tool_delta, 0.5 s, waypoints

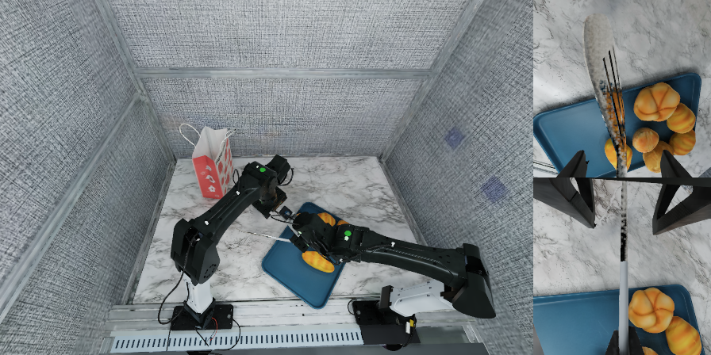R 101 685 352, -35 69 64, 65 -31 69, 6. L 28 685 422, 16 97 18, 68 -24 69, 56. Camera 881, 1 77 64, 100 -1 0

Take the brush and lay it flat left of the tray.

R500500500502500500494 L500499499499500500444
